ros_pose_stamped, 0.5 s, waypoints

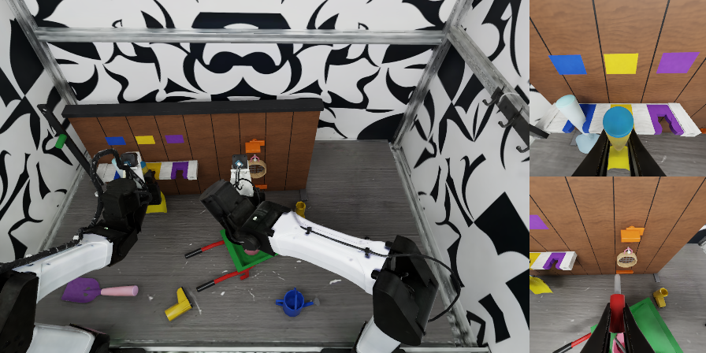R 339 -17 238, 86 3 -51, 4 -100 0, 16. L 418 249 200, 97 9 -24, 9 -100 -1, 23. Camera -127 -58 870, 63 -2 -78, 0 -100 2
right_pose: {position: {x: 0.3387, y: -0.0166, z: 0.2381}, orientation: {x: -0.868, y: -0.018, z: -0.496, w: 0.008}}
right_gripper: {position: 0.0163}
left_pose: {position: {x: 0.4181, y: 0.2492, z: 0.2004}, orientation: {x: -0.786, y: -0.030, z: -0.616, w: 0.033}}
left_gripper: {position: 0.0230}

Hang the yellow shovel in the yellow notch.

right_pose: {position: {x: 0.3385, y: -0.0160, z: 0.2378}, orientation: {x: -0.869, y: -0.018, z: -0.495, w: 0.010}}
right_gripper: {position: 0.0020}
left_pose: {position: {x: 0.4432, y: 0.2468, z: 0.2135}, orientation: {x: -0.778, y: -0.021, z: -0.628, w: 0.020}}
left_gripper: {position: 0.0116}
